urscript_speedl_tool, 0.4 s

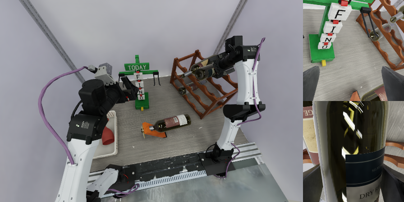R 375 510 556, 13 82 56, 38 49 -79, 74. L -112 415 331, 28 29 91, 91 -38 -16, 88. Camera 824, 0 84 54, 100 1 0

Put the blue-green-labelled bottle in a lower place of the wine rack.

speedl(in_tool([0.002, 0.002, -0.014, 0.04, -0.06, -0.05]), a=5) # right
rq_move(86) # right
speedl(in_tool([0.000, 0.000, 0.000, 0.00, 0.00, 0.00]), a=5) # left
rq_move(0) # left
